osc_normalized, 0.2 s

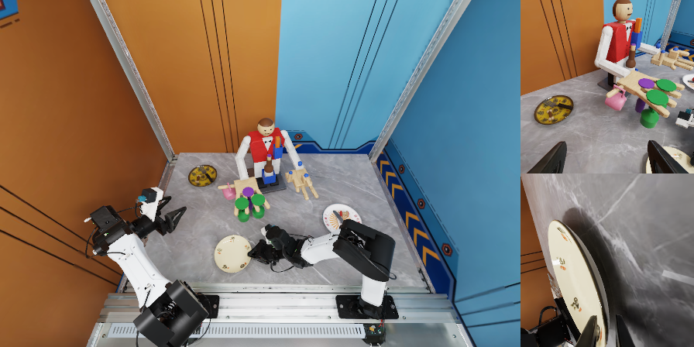R 177 97 21, 11 78 -62, -9 -61 -79, 17. L 249 339 284, 80 -55 -24, -57 -82 -1, 71. Camera -123 55 885, 64 1 -77, 0 -100 -1

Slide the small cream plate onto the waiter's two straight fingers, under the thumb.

[-0.004, -0.004, -0.001, -0.004, 0.001, 0.002, 1.00, 0.000, 0.000, 0.000, 0.000, 0.000, 0.000, -0.50]
